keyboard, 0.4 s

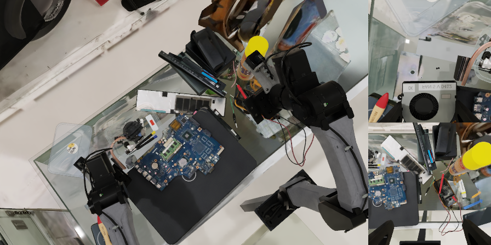R 190 831 298, -28 89 37, 79 -1 62, 92. L -221 1038 91, -25 95 19, 63 1 78, 66. Camera 1133, 0 97 26, 100 0 0

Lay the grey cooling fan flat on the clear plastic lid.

L> a40 f5 w24 q3 x5
